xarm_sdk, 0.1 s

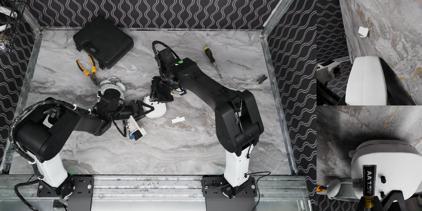R 336 -15 80, -6 48 -87, -97 -22 -5, 13. L 295 0 45, 22 -89 -40, -5 40 -92, 39. Camera 0 -28 852, 37 -1 -93, 0 -100 1
right.set_servo_cartesian([336.4, -14.6, 80.5, -176.5, 28.8, -75.7])
right.set_gripper_position(117)
left.set_servo_cartesian([294.6, 0.4, 45.0, -113.7, 2.4, -167.2])
left.set_gripper_position(353)

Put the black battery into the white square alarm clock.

right.set_servo_cartesian([338.8, -23.3, 68.9, -175.9, 21.9, -76.0])
right.set_gripper_position(0)
left.set_servo_cartesian([296.6, 0.8, 44.2, -114.6, 2.5, -166.0])
left.set_gripper_position(0)
